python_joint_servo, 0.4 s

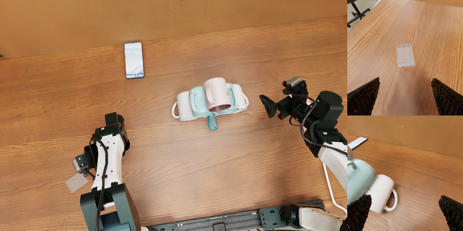R joints -11 90 45 10 -29 -19, 423 -254 157, 80 33 -50, 38 -92 -1, 96. L joints 6 113 69 -65 -48 -111, 263 405 95, -30 72 -63, 94 35 -4, 75. Camera 225 124 957, 20 -3 -98, -15 -99 0
right.servo_j([-0.196, 1.566, 0.779, 0.175, -0.509, -0.324])
right.gripper.move(0.096)
left.servo_j([0.111, 1.965, 1.202, -1.141, -0.844, -1.945])
left.gripper.move(0.075)

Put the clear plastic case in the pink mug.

right.gripper.move(0.097)
left.servo_j([0.224, 2.014, 1.215, -1.108, -0.863, -1.991])
left.gripper.move(0.074)
